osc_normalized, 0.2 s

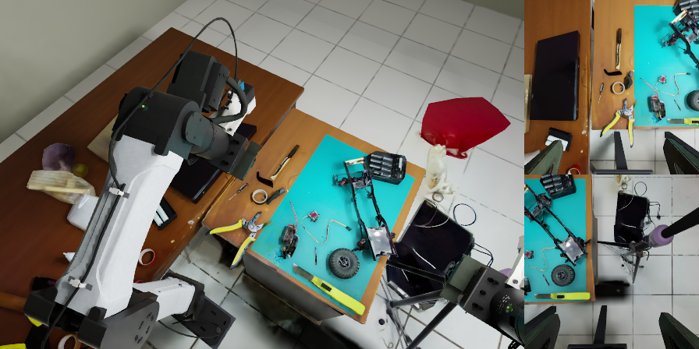R 278 -240 300, 45 0 -90, -1 -100 0, 92. L 276 234 302, 45 -1 -89, 2 -100 2, 92. Camera 45 13 784, 40 26 -88, 54 -84 0

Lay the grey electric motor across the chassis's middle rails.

[-0.001, 0.047, -0.024, -0.003, 0.010, -0.002, -1.00, -0.024, 0.036, -0.031, 0.009, 0.014, -0.017, -1.00]
